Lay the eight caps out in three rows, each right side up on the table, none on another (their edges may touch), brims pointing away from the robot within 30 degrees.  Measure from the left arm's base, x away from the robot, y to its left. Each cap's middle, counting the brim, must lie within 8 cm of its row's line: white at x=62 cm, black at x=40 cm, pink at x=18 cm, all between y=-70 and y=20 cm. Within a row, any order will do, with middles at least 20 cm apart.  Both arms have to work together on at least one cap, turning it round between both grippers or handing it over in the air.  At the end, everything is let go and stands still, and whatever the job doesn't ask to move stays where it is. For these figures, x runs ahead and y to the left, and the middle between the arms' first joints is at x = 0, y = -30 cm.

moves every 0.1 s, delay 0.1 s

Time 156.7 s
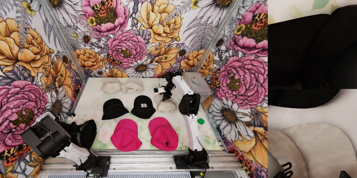C549 R565690383473595488488509599072 L404689312536593501592464517024

R503518492494499498521 L501507495497501499490
R503517493495499498521 L501507495497501499490
R503514494496499498511 L502507495497501499490
R502510496497499498500 L502507495497501499490
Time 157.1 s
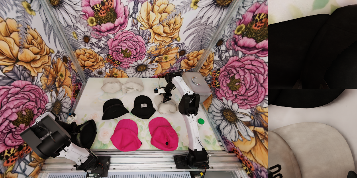C549 R565693381473595484488513598092 L404689312536593501592464517024

R502507499 L502507495497501499490
R502505500 L501507495497501499490
R503504501 L502507495497501499490
R503503501 L502507495497501499490
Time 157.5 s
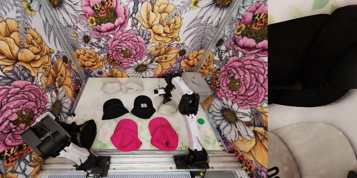C549 R565694381473595482487515598092 L404689312536593501592464517024

R503503501 L502507495497501499490
R502503501 L501507495497501499490
R502503501 L501507495497501499490
R502503501 L502507495497501499490
R502503501 L502507495497501499490
R503503501 L502507495497501499490
R503503501 L501507495497501499490
R503503501 L501507495497501499490
R502503501 L502507495497501499490
R502503501 L502507495497501499490
R502503501 L502507495497501499490
R502503501 L501507495497501499490
R502503501 L502507495497501499490
R503498501 L502507495497501499490
R503493501502500498500 L502507495497501499490
R503484501504500498500 L501507495497501499490
R502475501506500499500 L501507495497501499490
R503470502507500499500 L501507495497501499490
R502465505508500499500 L502507495497501499490
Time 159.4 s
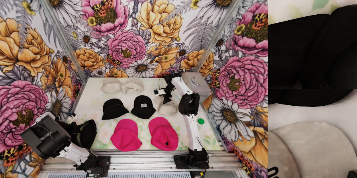C549 R565694379473594480487517598092 L404689312536593501592464517024

R501466507509500499500 L502507495497501499490
R501466508509500500500 L502507495497501499490
R500467509510500500500 L502507495497501499490
R500467509510500500500 L502507495497500499490
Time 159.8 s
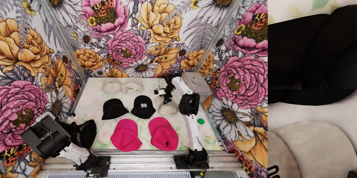C549 R566694378474594480487518598092 L404689312536593501592464516024

R500467509510500500500 L502507495497500499490
R501467510510500500500 L501507495497500499490
R500468509509500501500 L502507495497501499490
R499471508509500502500 L502507495497501499490
R498480506506500501500 L502507495497501499490
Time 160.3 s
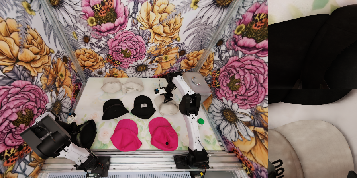C549 R566689380475595484487513598092 L404689312536593501592464516024

R498492503503500501500 L502507495497500499490
R499502502 L502507495497500499490
R500506501 L502507495497500499490
R499506501 L502507495497501499490
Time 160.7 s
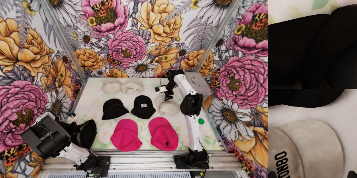C549 R566684381474596488487509599092 L404689312536593501592464516024

R499506501 L502507495497501499490
R499506501 L502507495497500499490
R499506501 L502507495497500499490
R499506501 L502507495497500499490
R499506500 L502507495497500499490
R499505501 L502507495497500499490
R499503500 L502507495497500499490
R499502500 L502507495497501499490
L502507495497501499490
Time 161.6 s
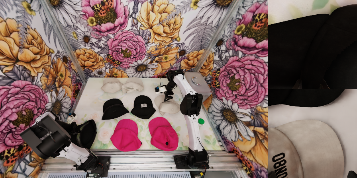C549 R566686381474596488487509599092 L404689312536593501592464516024

L502507495497500499490
L502507495497500499490
L502507495497500499490
L502507495497500499490
R500495500501500500500 L502504495497500499490
R500492500502500500500 L502502495497501499490
R500479499505500501500 L502491495497501499490
R500467499507501501500 L502481496497501499490
R502454493510506500492 L501467504498506500490
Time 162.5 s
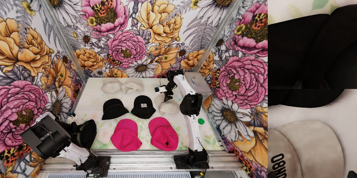C549 R566686381474596488487509599092 L403688312535594501592465516023

R503442488513511500492 L503455511498510501478
R508445475513525498491 L508449528499522501480
R512454470514536497500 L514449541500532501480
R516472462513549496495 L517456554500540502480
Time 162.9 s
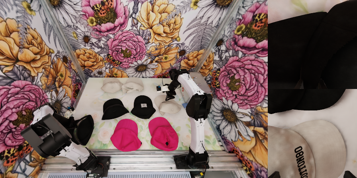C549 R567674373473596496499504600082 L399678320528596499596472502020

R517483462513557497500 L518463560499544503490
R517490462514563500500 L517470562500547506490
R518490464516566503500 L515474562502549508490
R520489464517567507494 L514479554503552511490
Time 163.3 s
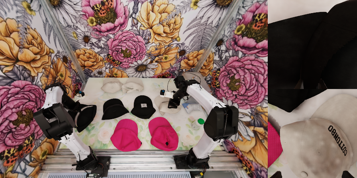C549 R571672351481597514554499584078 L402669350515599495586485451020

R520488463519568510494 L512483549503555513490
R519488467519563513495 L510491533499555513490
R518490469518559515500 L508496522495553513490
R515490482516547513500 L505509507490544509490
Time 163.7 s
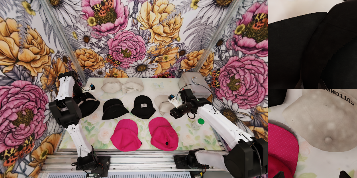C549 R574671336488593535592497540071 L405668369497600498550500413020

R512493490513536511500 L502518500487535506490
R508493500510523507500 L500527498486523502490
R507495505508515503500 L499532500487514500490
R505495507507509501500 L501527500489507498490
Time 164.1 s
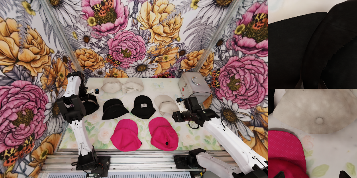C549 R576670332490590543599504515071 L404679372491599489525492403020

R504495507507506500500 L503520498491504498490
R504495506506505499500 L505507496494503498490
R504495506506504499500 L506499494496502499490
R503495505506503499500 L506496493496502499490
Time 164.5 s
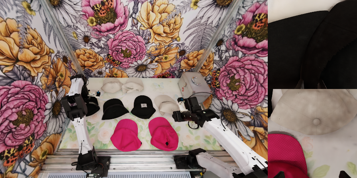C549 R576670333491589545599504511071 L403686373492599485522487403019

R502496504504502499500 L506496493496502499490
R501498502 L506496493496502499521
L506496493496501499521
L506496492496501499518
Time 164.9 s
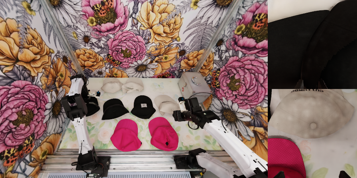C549 R577669334493587549600503509071 L403686373491599485522488403030

L506496492496501498500
L505497492496501498500
L504497494497500498500
L503498496
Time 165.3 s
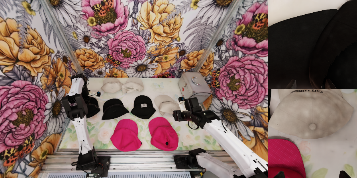C549 R577668334493587549600503509071 L404685372491598483521485403039

L502500498
L502501499
L501502500
L501502501
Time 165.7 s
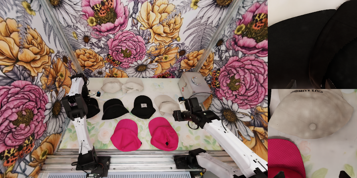C549 R577669334493587549600503509071 L404684371492598482521484404039

L501502501
L501502501
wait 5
R499506501 L501497501
R497510503 L501494501502500500500
R494523508500502500500 L501480502505500501500
R491532513501504501500 L500466503509500503500
R491538516503506501500 L500461504509500503500
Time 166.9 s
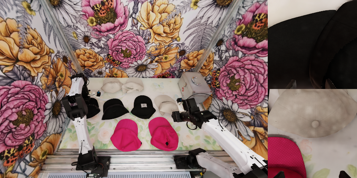C549 R576674334493589546599502510071 L405684372493598482521484404039

R492537519505507501500 L500457503508500503500
R494529522507506501500 L498461503507500504500
R496522524508505502500 L497467501506500504500
R497510528508504502500 L498475498504500504500
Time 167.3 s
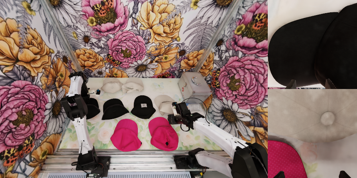C549 R573690336495590543600502507071 L405679373494599486521487403039

R498502530508504502500 L497477498504500504500
R498496535507504501500 L497477499504500504500
R498492539507505501500 L496477500504500504500
R498488544507506501500 L496478500504500504500
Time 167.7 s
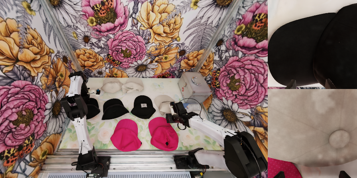C549 R572693341495590544600502507071 L405678373494599486521487403039

R499487546507507501500 L497481499504500504500
R500489544506508501500 L498488497501500503500
R500489544505508501500 L499497497
R501490544505508501500 L499506498
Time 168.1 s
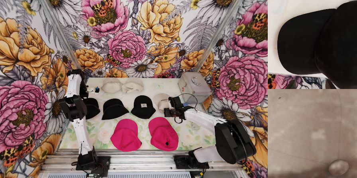C549 R570692353497589546600502502071 L405671373490599491521494402039

R501490543505508501500 L499509498
R502491542504508500500 L500508498
R502492541504508500500 L500509498
R503493540503508500500 L500509498
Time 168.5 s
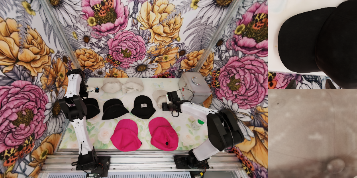C549 R569691366498588548600503497071 L404671373490599491521494402039

R504494538502508500500 L500508498
R504495537502508499500 L501505498
R504495537502508499500 L501501498
R504495536501508499500 L501498498
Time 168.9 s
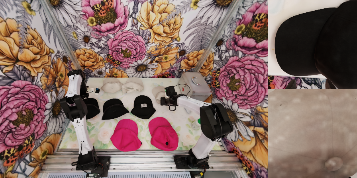C549 R568691377500587549600503493071 L404674373490599489521492403039

R505496536501508499500 L501498498
R506496535501508499500 L501499498
R506497533501508499500 L501499497
R507498525500507499500 L501500497
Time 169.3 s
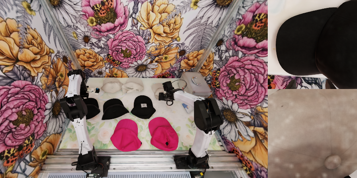C549 R567690388503587549599504488071 L404673374490599490521492403039

R507498519500506499500 L501500497
R508499511500505499500 L501500497
R509499507500505499500 L501500497
R509499505501504499500 L501500497
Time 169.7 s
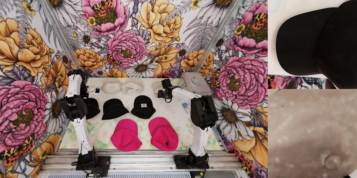C549 R566690391504587549599504486071 L404673374490599490521492403039

R508498506501504499500 L501500497
R508498506501504499500 L501500497
R508498506501504499500 L501500497
R507498505501503499500 L501500497
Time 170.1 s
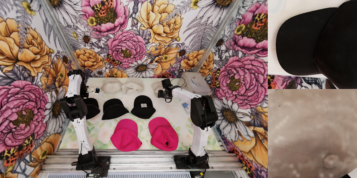C549 R567690392505587549599503485071 L404673374490599490521492403039

R505499503 L501500497
R502500502 L501500497
L501500497
L501500497
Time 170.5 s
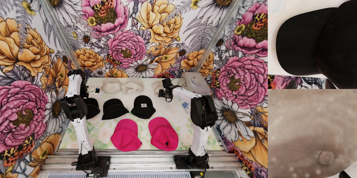C549 R569690393506587549598503483071 L404673373490599490521492403039

L501500497
L501499497
L500499498
L500498498
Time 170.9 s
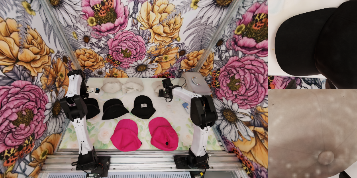C549 R569690393507587549598502483071 L404674373490599489521492403039

L500498498
R499497496 L500494498501500500507
R499494492 L500488498503500501507
R500485483 L502478496507497500511
R501475473 L502466496513494499508
R501458461502496502500 L504455496523486496513
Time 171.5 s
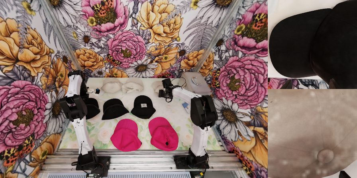C549 R569690390507588548598502482071 L406673369492599487523489403052

R499443455505493504500 L505450501531479493509
R496435449510483506507 L504456507539471489512
R493435445514475508507 L501463521546465487507
R491439441520465508512 L501469526548463483510
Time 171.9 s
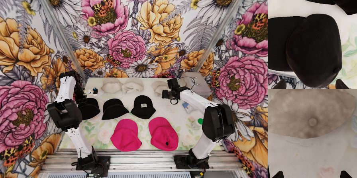C549 R570671376498583555599508492077 L412661354507600498545496411067

R489440443526459507508 L501467532549463482507
R488444451530459504510 L500462535549465480511
R484447458532461501506 L499457535549468480507
R482459470527467499505 L499453533549471479510
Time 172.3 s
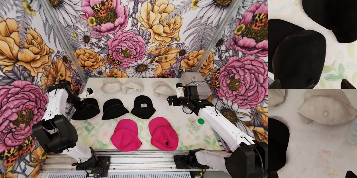C549 R570653359474566570596511525091 L418658347523593528577500436080

R484471477521474498500 L498451530548474479507
R487484487513482499500 L496449529545479481508
R489494492508488499500 L494448529542484484505
R492497495505491500500 L491451531537490491500
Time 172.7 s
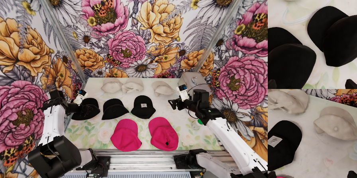C549 R567646354462557573590505543092 L422653343533576556591490460091

R493498496505493500500 L490456530532494496500
R494497496504495501500 L487461530528497503500
R495498496504495501500 L485466528524499507500
R496497497503496501500 L484468527522500510500
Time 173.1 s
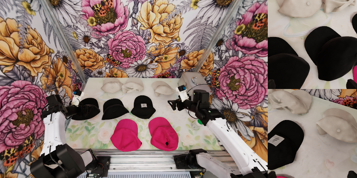C549 R566646353460556573589504546092 L424649344537566565592482465091

R497496498503498500500 L483470526521500511500
R498497500 L482470526521500512500
L482471526521500512500
L483472525520500512500
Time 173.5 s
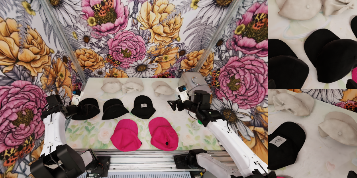C549 R565645353458553574588503548092 L424648345537564567592483465091

L484475523519500511500
L486478521516500510500
L487482518514500509500
L489486515511500508500
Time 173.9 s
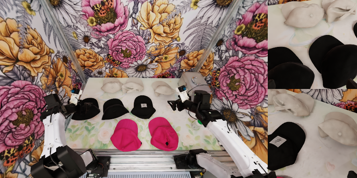C549 R565645353458553574588503548092 L422645348535560572593489464091

L491489513509500507500
L492491510507500506500
L494493508506500504500
L496495506504500503500
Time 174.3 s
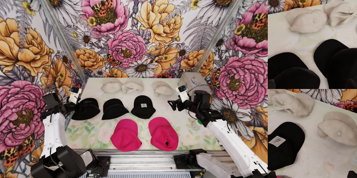C549 R566645353459553574588503547092 L421643350533557575593495464091

L497498503502500502500
hold
hold
hold
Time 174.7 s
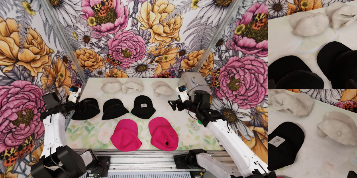C549 R566645353459553574588502547092 L420642351532556577593498463091

hold
hold
hold
hold
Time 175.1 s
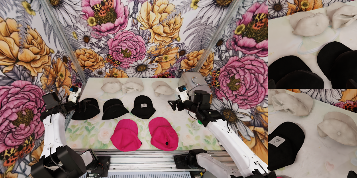C549 R566645353459553574588502547092 L420642351531556577593498464091

hold
hold
hold
hold
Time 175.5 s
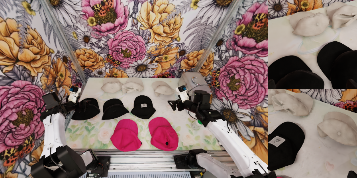C549 R566645353459553574588502547092 L420642351531556577593498463091

hold
hold
hold
hold
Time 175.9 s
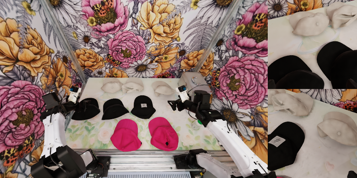C549 R566645353459553574588502547092 L420642351532556577593498463091

done
